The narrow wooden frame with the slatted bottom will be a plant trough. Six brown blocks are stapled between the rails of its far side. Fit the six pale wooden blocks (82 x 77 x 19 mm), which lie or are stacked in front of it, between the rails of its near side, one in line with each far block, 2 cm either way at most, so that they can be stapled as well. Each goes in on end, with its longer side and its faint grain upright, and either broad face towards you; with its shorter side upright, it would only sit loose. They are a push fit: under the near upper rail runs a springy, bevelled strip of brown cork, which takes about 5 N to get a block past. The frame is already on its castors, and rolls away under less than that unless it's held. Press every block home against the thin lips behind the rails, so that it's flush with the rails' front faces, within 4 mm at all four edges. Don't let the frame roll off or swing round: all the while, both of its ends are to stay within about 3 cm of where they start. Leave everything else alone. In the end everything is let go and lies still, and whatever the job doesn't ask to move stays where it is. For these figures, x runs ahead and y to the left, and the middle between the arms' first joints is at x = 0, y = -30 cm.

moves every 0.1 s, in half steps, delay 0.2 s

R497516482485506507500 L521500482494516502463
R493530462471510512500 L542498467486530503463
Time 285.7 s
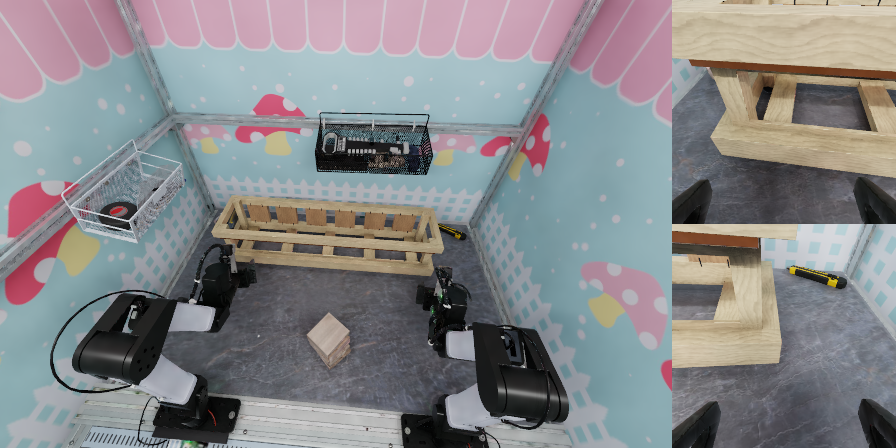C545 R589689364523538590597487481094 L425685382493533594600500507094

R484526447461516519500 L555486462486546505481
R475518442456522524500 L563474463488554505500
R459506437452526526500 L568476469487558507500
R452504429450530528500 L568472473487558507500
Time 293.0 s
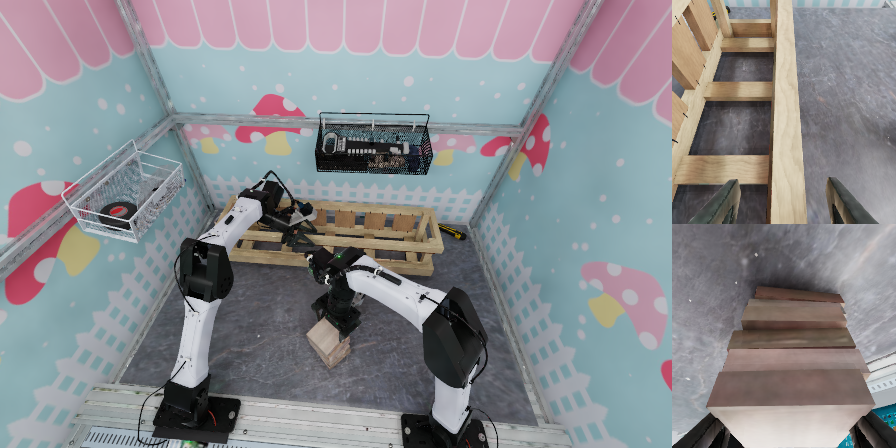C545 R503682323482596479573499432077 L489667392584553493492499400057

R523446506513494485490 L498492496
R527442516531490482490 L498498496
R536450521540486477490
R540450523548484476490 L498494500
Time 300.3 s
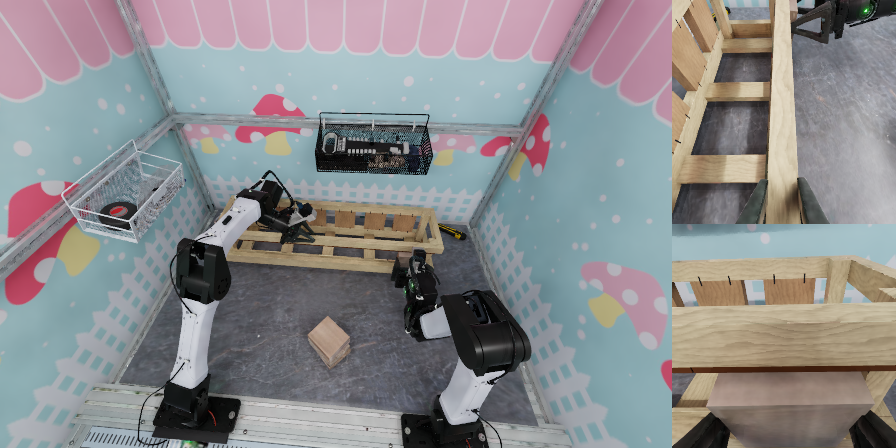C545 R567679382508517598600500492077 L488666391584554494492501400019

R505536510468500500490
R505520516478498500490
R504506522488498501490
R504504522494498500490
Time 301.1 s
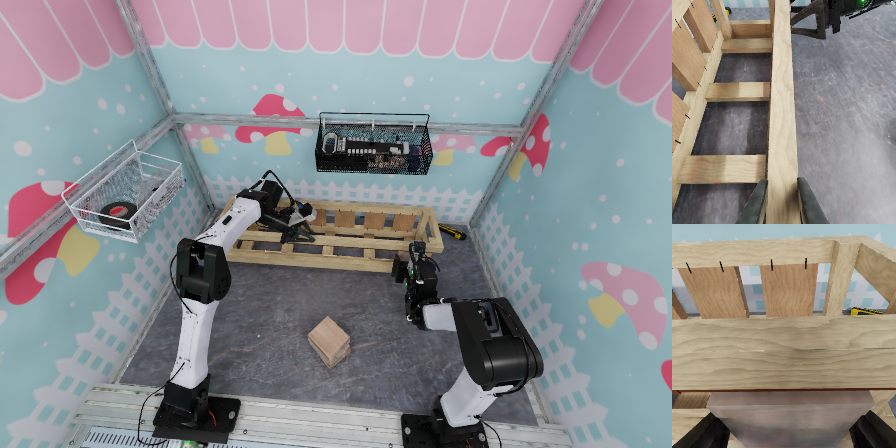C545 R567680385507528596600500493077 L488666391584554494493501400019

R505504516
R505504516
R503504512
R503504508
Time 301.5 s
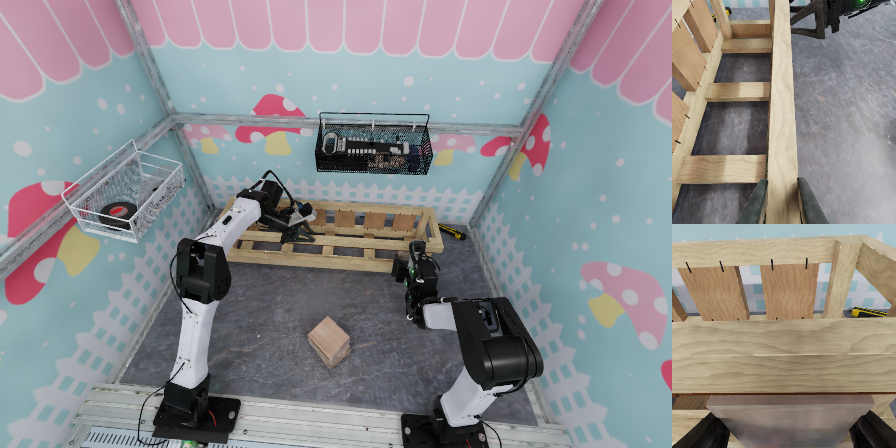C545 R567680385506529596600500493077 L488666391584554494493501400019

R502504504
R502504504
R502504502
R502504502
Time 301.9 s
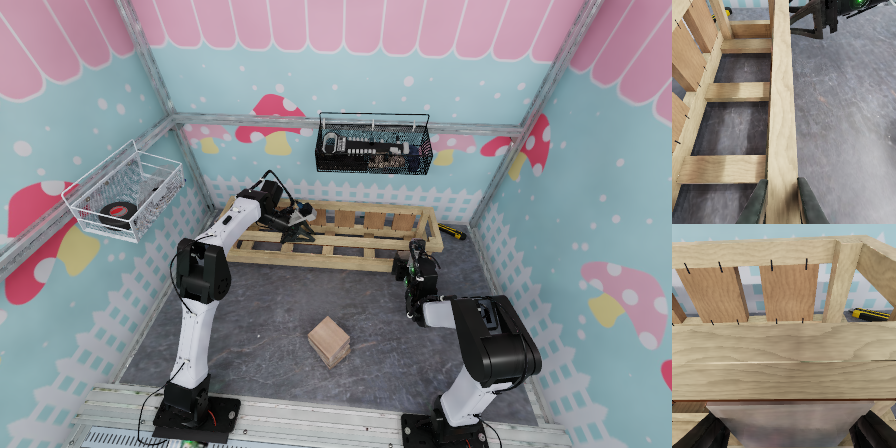C545 R567680386506529596600500493077 L488666392584554494493501400019

R502504502
R502504502
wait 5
R500498500
R496492500500498500490
R496492500500498500518
R498494500500500500518
R498494500500500500516
R498502494
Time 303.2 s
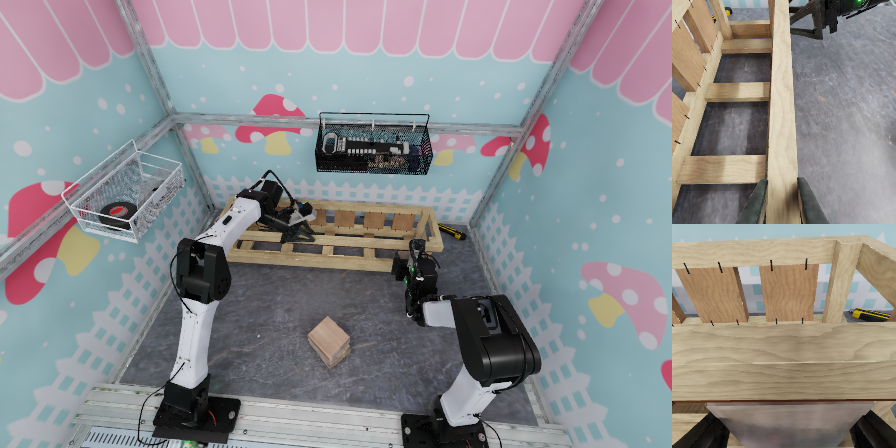C545 R567679387506528596600500493085 L488666391584554494492501400019

R497502492 L502498506
R497502492 L502498506
R497500484 L502498506
R498500476 L502498506
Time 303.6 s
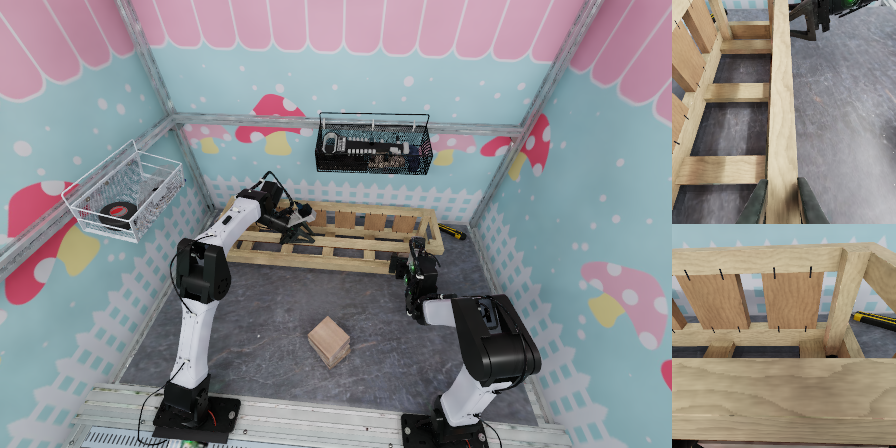C545 R567679387506528596600500494093 L488666390584553493491500400019

R497514456492498499500 L502498506
R495526438486498497500 L502498506
R489532433471492492500 L502498506
R483536431461486489500 L502498506
R470528428453480486500 L502498506
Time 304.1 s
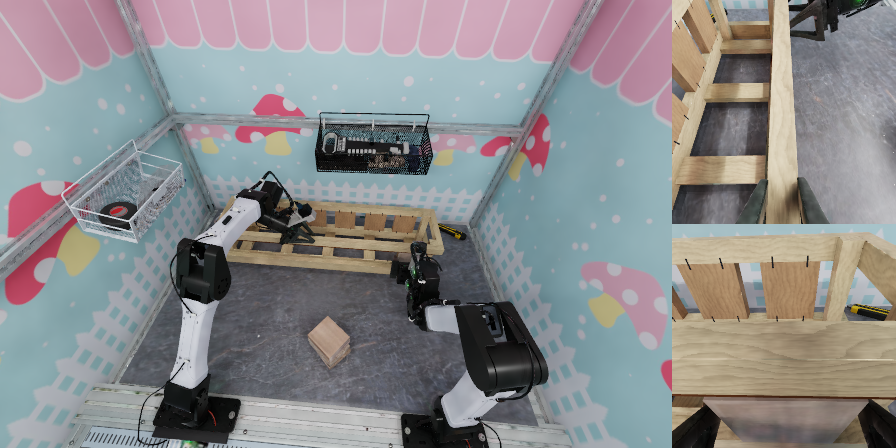C545 R568680382506532595600500494093 L488666390584553493491500400019

R460530419444476482500 L500500506
R447524414442476480500 L502498506
R441518410442476480500 L502498506
R456522423453482484500 L500500506
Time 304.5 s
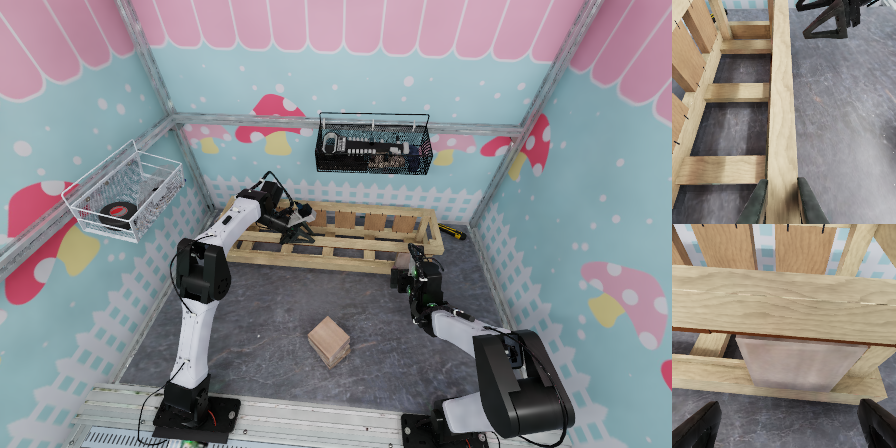C545 R564680373502548588600494502093 L488666390584553493491500400019

R462526421455486483500 L500498506
R462522419454488481500 L500498504
R462512429463490485500
R459500431467490487500
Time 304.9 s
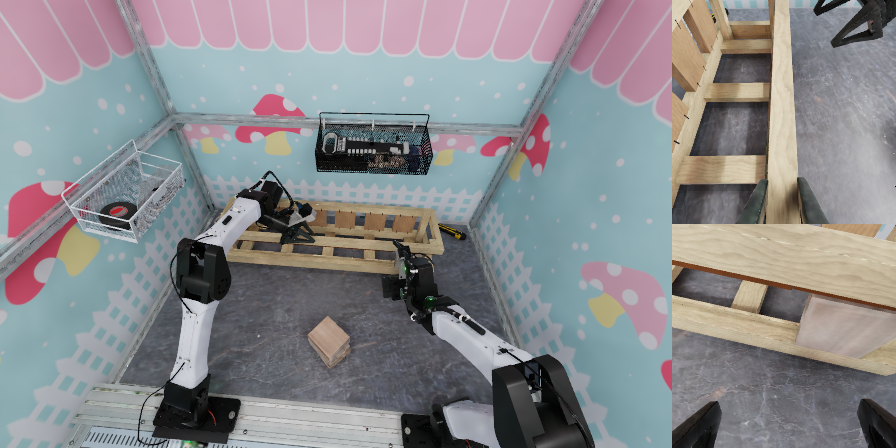C545 R555680364496565576598489515093 L488666391584553493492500400019

R460500427467492487500
R460500429469492486500
R456498429469492486500
R458500427467492485500
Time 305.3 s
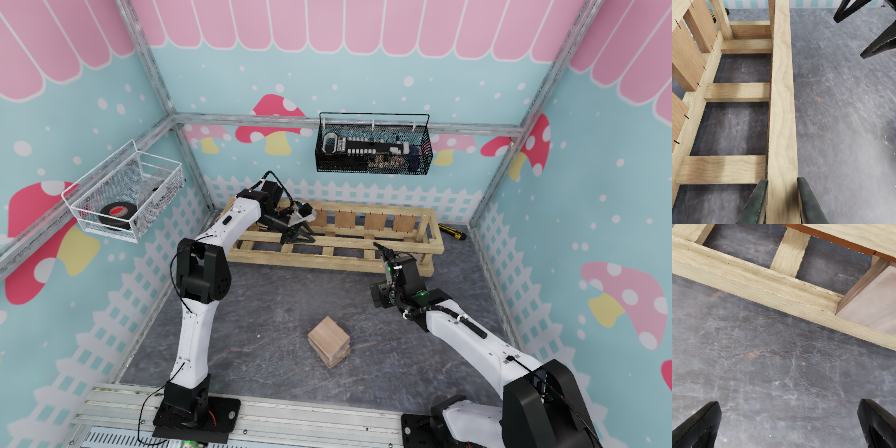C545 R545679356493575565596487526093 L488666391584553493492500400019

R459502431469492484500
R456508429465492483500
R458512425462492481500
R460510429465492483500
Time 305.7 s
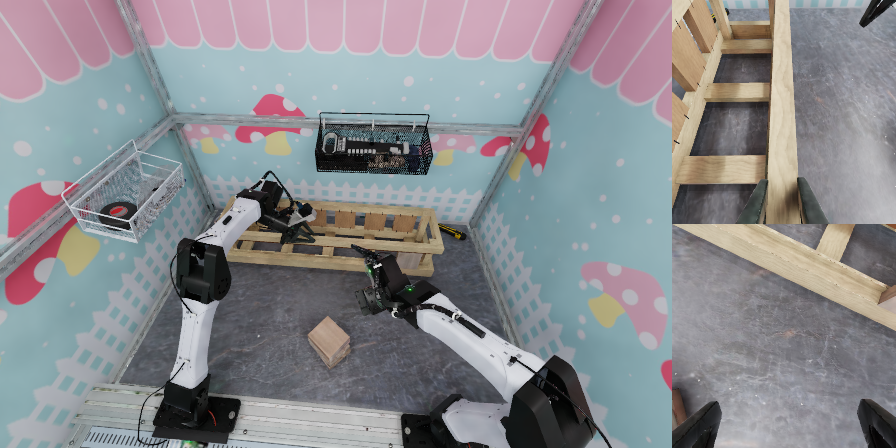C545 R535675348490583555593487536093 L488666391584553493492500400019

R460508427465490483500
R458508425462488481500
R463510431465488483500
R458512427462486481500
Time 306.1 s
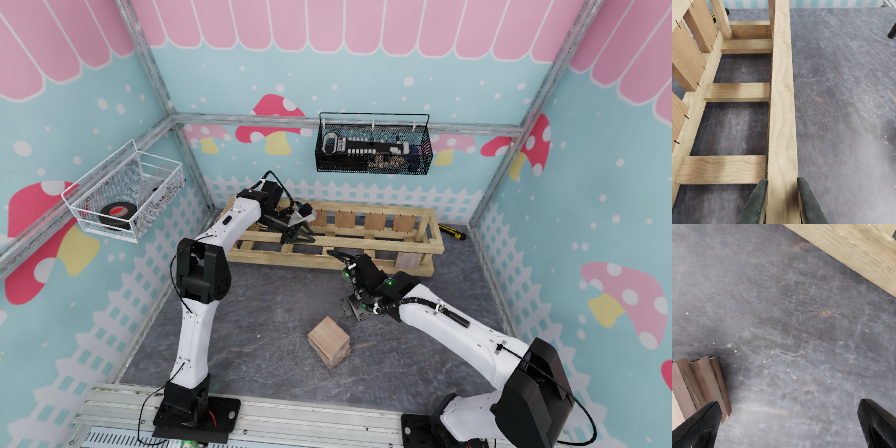C545 R525675340492590542589487544093 L488666391584553493492500400019

R460512423458484481500
R469510432465486483500
R471510436465486483500
R475510442467486483500
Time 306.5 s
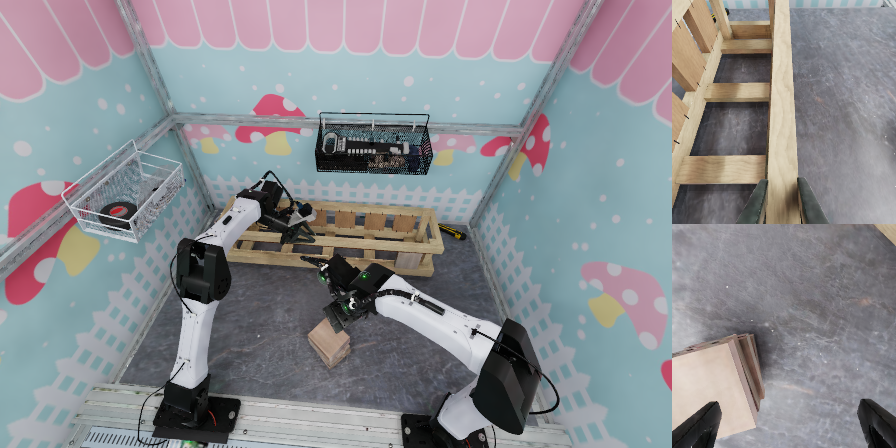C545 R514674332493596528583490554093 L488666391584553493492500400019

R474508448469486484500
R478512452469486484500
R488512455469486482500
R493510460473488482500
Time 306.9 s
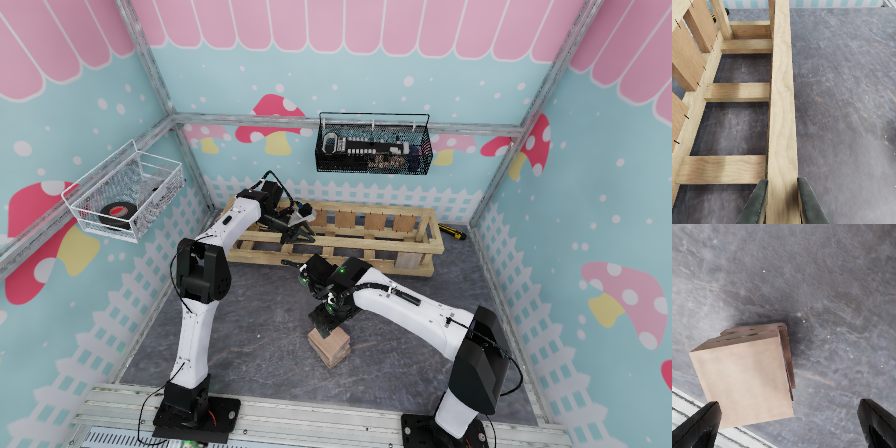C545 R506674328495599516579494561093 L488666391584553493492500400019

R497510460475488484500
R505508461479488486500
R507510465479488486500
R506512469477486484500
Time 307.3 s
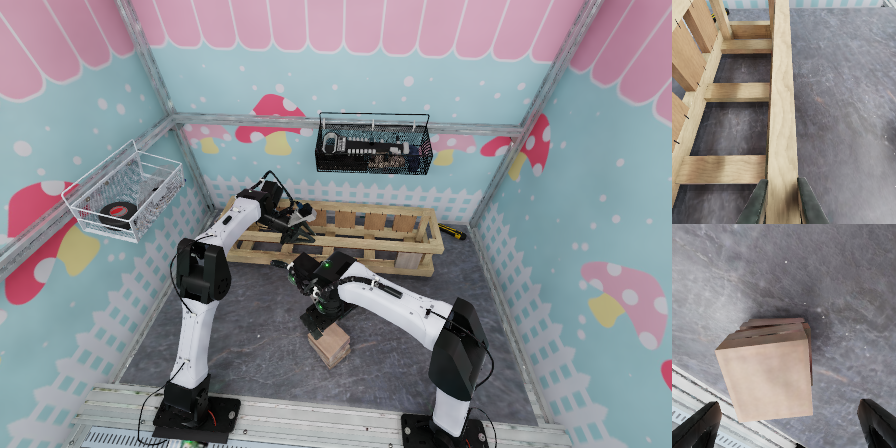C545 R502675326498600506576497564093 L488666391584553493492500400019

R502516472475486484500
R504518472473486484500
R512514471479488486500
R518508473483492487500
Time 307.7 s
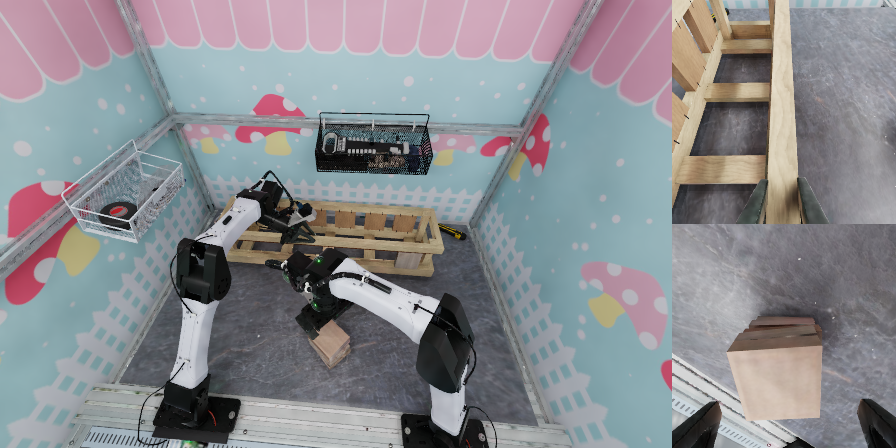C545 R500676325500600500573500568093 L488666391584553493492500400019

R520504474487494489500
R518502477489496489500
R516502479489496491500
R517504481491496491500
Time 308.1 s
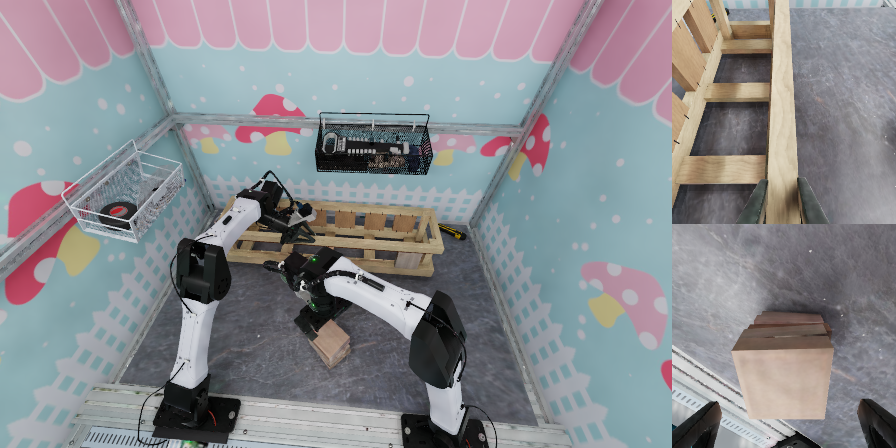C545 R499677324502600496572501570093 L488666391584553493492500400019

R515506483491496491500
R511504487493498492500
R505504492496498496500
R502500496
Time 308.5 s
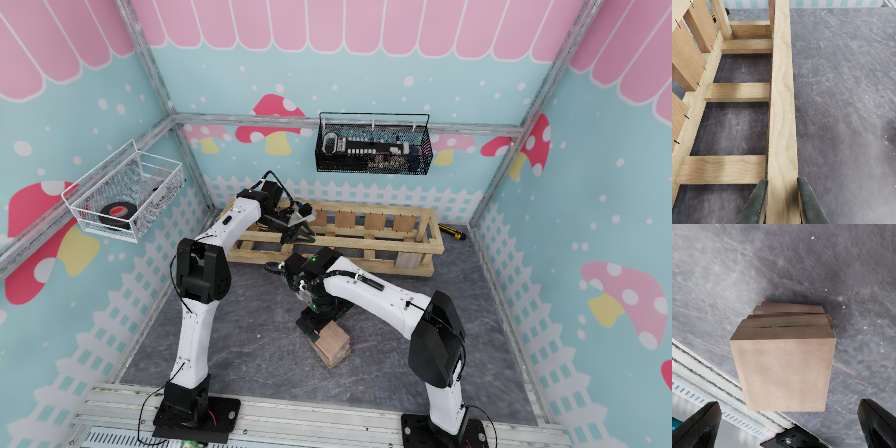C545 R501677322505600493571502570093 L488666391584553493492500400019

hold
hold
hold
R492502499
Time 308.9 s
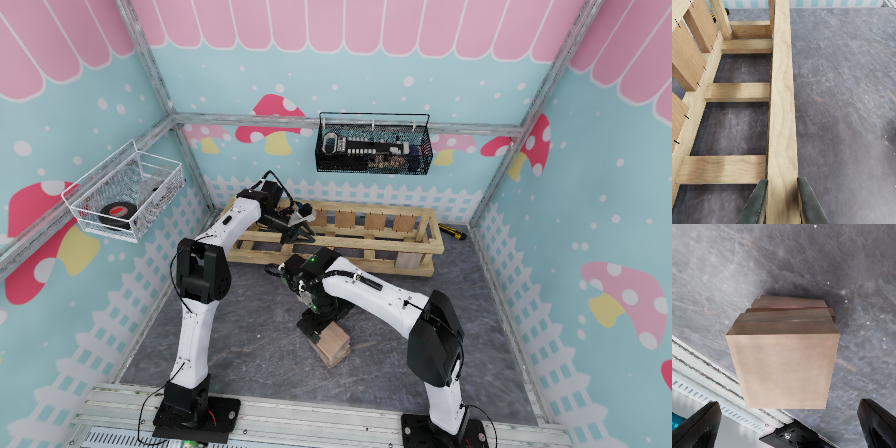C545 R501677322506599491570502571093 L488666391584553493492500400019

R488504499502500502500
R488516501500500500500
R490526503498500496500
R492538507495502492500
R494542506495502490500
R494540504495502492500
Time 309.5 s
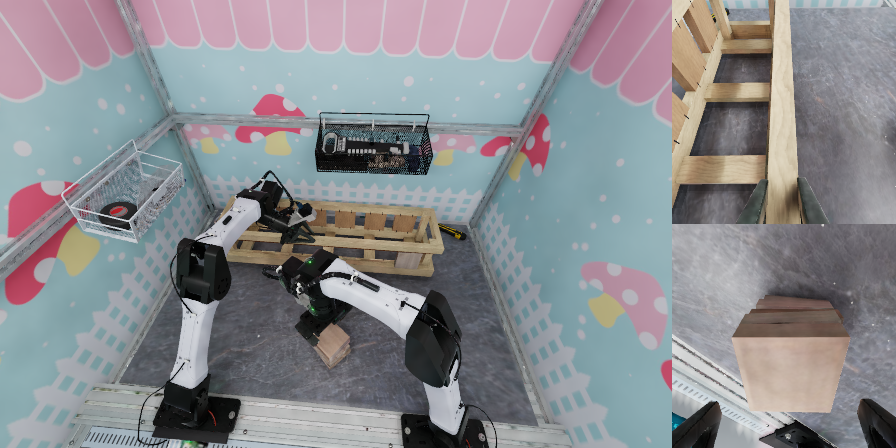C545 R501679321508599490570502572093 L488666391584553493492500400019

R494536506497502492500
R496528506
R496524504498502496500
R496516504500502498460
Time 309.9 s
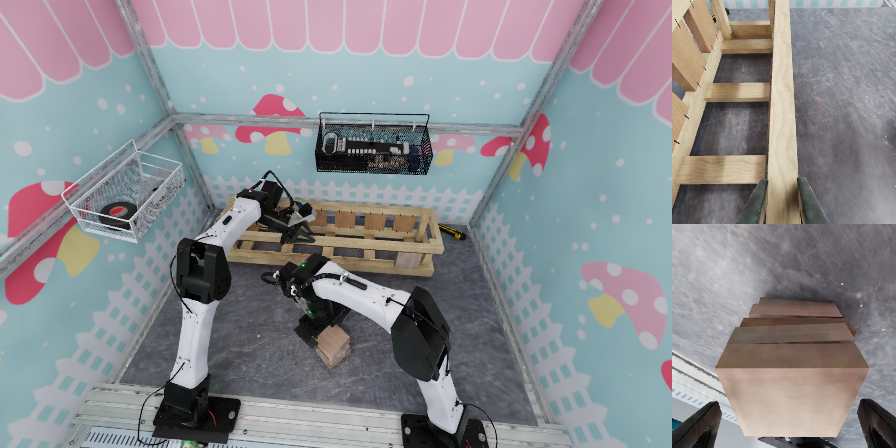C545 R501685321513598486570501572093 L488666391584553493492500400019

R498510504500502498460
R496508504500502500460
R496508504500502500460
R496508504500502500460
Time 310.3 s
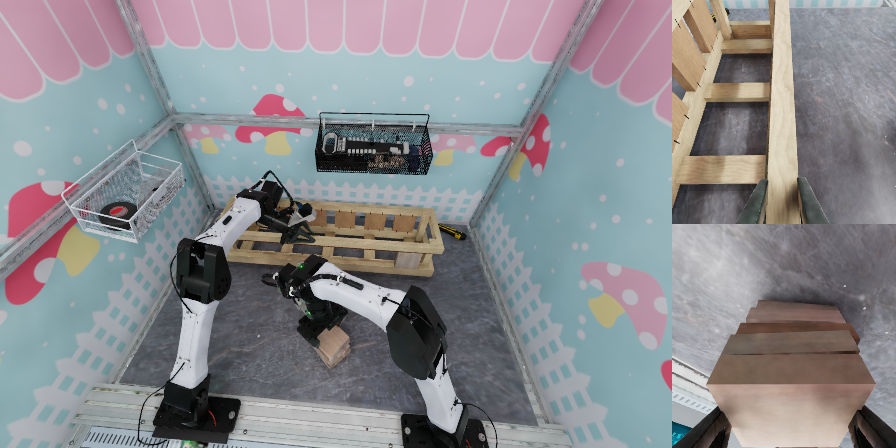C545 R500686321514598486569500572077 L488666391584553493492500400019

R495488508506504506490
R493466513513504511490
R494446521527510516490
R494428531542516521490
R501420536552520524490
R511426539556522524490
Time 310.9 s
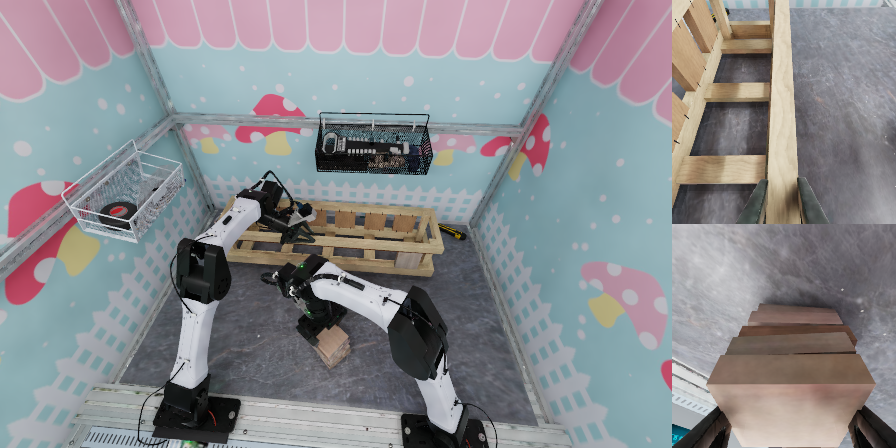C545 R499685322511599489571500571077 L488666391584553493492500400019

R520442545556522522490
R524452552556522522490
R525456560558522524490
R525454568560522525490
